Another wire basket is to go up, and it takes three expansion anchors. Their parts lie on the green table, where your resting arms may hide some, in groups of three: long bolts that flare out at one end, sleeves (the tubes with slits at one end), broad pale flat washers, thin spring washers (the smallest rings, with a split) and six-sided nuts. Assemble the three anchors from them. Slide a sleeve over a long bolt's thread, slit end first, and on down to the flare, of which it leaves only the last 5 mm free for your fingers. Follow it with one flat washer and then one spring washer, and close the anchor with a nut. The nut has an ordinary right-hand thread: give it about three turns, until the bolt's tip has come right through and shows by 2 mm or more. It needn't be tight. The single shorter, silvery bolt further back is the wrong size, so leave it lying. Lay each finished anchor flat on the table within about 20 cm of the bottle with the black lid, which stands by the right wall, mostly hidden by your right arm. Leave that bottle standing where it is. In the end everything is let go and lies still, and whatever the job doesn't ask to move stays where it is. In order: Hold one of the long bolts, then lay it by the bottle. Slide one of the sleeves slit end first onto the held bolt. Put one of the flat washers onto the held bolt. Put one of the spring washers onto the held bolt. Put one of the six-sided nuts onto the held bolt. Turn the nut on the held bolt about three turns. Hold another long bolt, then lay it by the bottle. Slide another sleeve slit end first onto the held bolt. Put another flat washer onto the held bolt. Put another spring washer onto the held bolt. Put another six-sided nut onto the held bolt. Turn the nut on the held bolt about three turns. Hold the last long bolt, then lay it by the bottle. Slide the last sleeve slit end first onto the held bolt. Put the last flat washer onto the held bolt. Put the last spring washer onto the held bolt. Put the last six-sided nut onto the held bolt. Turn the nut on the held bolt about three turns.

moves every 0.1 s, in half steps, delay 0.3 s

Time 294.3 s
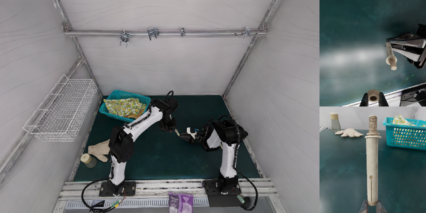C550 R533709358401509514514494599010 L519683352531595500595469502012

L520484517500494487490
L517490511500496490490
L518494510500498490490
L519500508500500490490
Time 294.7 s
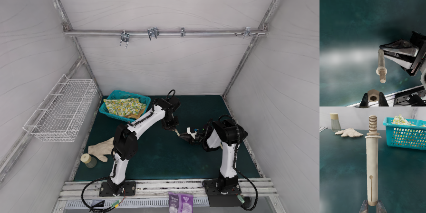C550 R533709358401509514514494599010 L522684355532595500594468507012

L518498507502500491490
L513496506501500493490
L510496503499500494490
L509496502499500494490
